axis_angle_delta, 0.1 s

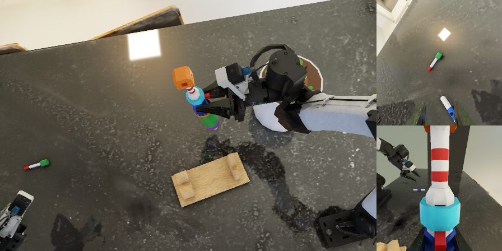R 318 -40 219, 10 100 -2, 99 -10 5, 30. L 221 430 120, 76 -13 -64, -57 -62 -55, 36. Camera 5 8 844, 39 -2 -92, -24 -97 -8

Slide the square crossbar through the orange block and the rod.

right position: 0.1 0.2 0.1; rotation: -0.07 -1.00 0.07 2.1; gripper: 0.0
left position: -3.6 3.7 -2.3; rotation: -0.68 0.16 0.71 21.1; gripper: 3.6
